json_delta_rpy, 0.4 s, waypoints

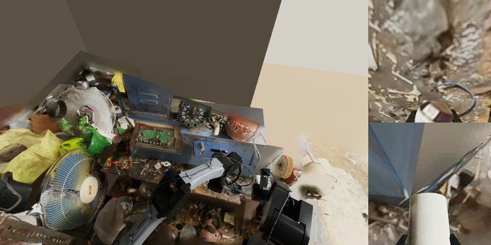R 295 -359 21, 78 -10 -62, -12 -99 0, 36. L 300 -151 17, 11 5 -99, -91 41 -8, 29. Camera -102 -25 902, 68 1 -73, -2 -100 -3

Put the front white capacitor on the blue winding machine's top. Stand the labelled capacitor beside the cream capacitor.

{"right": {"position": {"x": -4.0, "y": 0.1, "z": 14.0}, "rotation": {"roll": -0.1, "pitch": -0.4, "yaw": -0.6}, "grip": 0.00}, "left": {"position": {"x": 0.0, "y": -2.0, "z": 14.0}, "rotation": {"roll": -0.2, "pitch": 0.3, "yaw": 0.3}, "grip": 0.00}}
